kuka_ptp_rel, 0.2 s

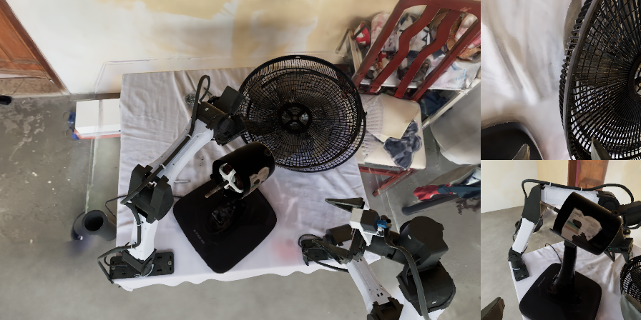R joints 10 26 84 -74 -50 -12, 9 -175 420, 47 86 -17, 88 -48 1, 92. L joints -39 119 114 -61 8 -62, 369 -18 162, 24 -34 -91, 31 -86 41, 47. Camera -131 53 1143, 38 -7 -92, -9 -99 4

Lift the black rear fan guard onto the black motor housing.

R: PTP_REL {A1 0.09, A2 0.26, A3 0.18, A4 -0.13, A5 0.04, A6 -0.25}
L: PTP_REL {A1 -0.02, A2 -0.05, A3 0.08, A4 -0.12, A5 -0.07, A6 -0.01}
L: GRIP(46.0)
